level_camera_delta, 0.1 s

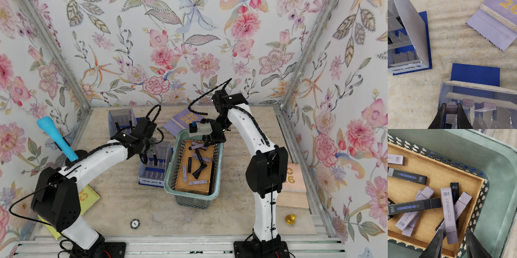R 42 696 495, -46 89 -4, -18 -5 98, 28. L -217 744 518, -8 80 59, 99 11 -3, 13. Camera 884, -1 78 63, 100 1 0

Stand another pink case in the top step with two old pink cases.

R500500500500500500499 L501502500499501500495
